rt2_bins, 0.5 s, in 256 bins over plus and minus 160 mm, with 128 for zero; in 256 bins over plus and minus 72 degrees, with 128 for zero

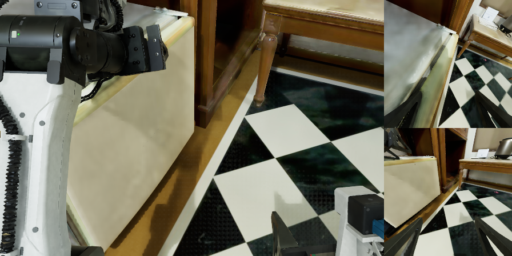R 124 -135 387, 96 24 -16, 25 -97 0, 94. L 346 157 481, 84 -17 -51, -2 -96 28, 94. Camera -99 -4 744, 72 11 -69, 14 -99 0

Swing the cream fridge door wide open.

0 128 128 128 128 128 128 0 121 110 128 129 128 126 0
